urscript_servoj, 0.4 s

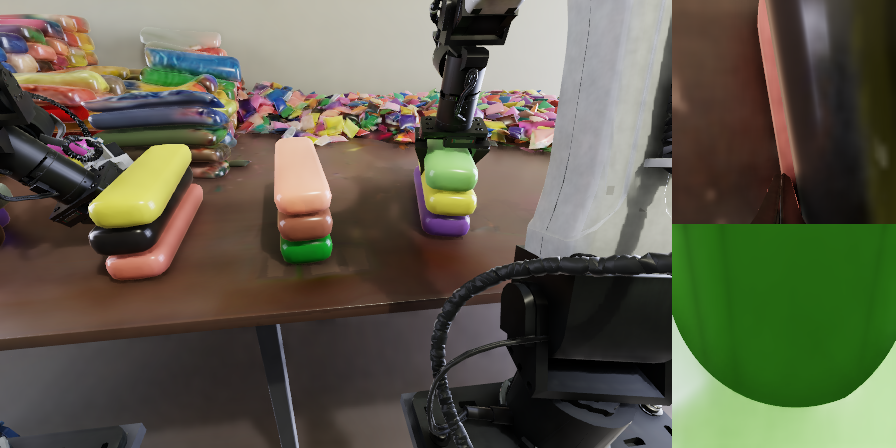R joints -10 109 84 -53 2 6, 395 -290 72, 19 -7 -98, -29 -96 1, 70. L joints 20 105 60 -33 34 17, 356 250 26, 35 -46 -82, -8 -88 46, 1. Camera -103 -40 265, 86 -8 -51, -10 -99 -1
servoj([-0.1744, 1.9107, 1.4620, -0.9253, 0.0343, 0.1130]) # right
rq_move(66) # right
servoj([0.3556, 1.8356, 1.0397, -0.5793, 0.5918, 0.2967]) # left
rq_move(252) # left

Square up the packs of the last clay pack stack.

servoj([-0.1802, 1.9085, 1.4642, -0.9239, 0.0300, 0.1068]) # right
rq_move(0) # right
rq_move(250) # left
